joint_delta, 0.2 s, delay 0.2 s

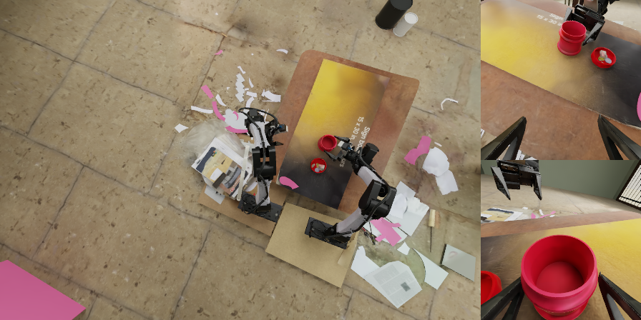R joints -1 123 66 12 -66 -53, 453 -45 54, 31 91 -27, 95 -27 19, 91. L joints 26 123 89 -67 60 102, 397 226 79, 30 -81 -51, -94 -35 0, 91. Camera -25 300 1239, 19 7 -98, 35 -94 0

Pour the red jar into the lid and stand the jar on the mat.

R430390436426488475501 L500500500500500500501
